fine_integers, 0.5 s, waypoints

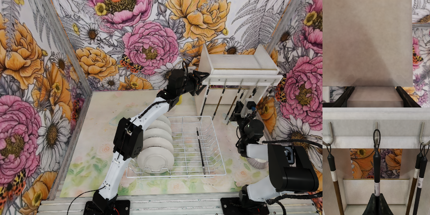R 416 -338 237, 99 -4 16, -4 -100 0, 6. L 492 -166 333, 44 -90 -1, 1 -1 100, 59. Camera -137 63 868, 65 -1 -76, -2 -100 -1
41630,-33770,23691,20174,-398,23675,570,49206,-16579,33254,15542,3624,3467,5926

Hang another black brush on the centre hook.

42230,-33763,23576,20299,-400,23591,0,49226,-16592,33254,15540,3640,3477,4683
